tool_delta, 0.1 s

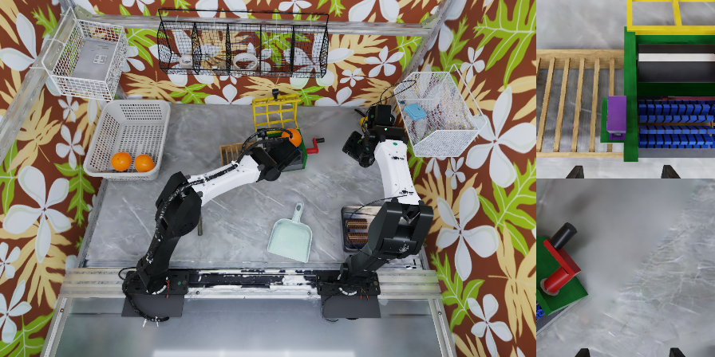R 294 793 548, -10 90 43, 84 31 -44, 45. L -3 844 555, -14 70 70, 99 3 17, 45. Camera 981, 2 87 49, 100 -2 0

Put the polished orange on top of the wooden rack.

R500500500500500500501 L507491489498499497501
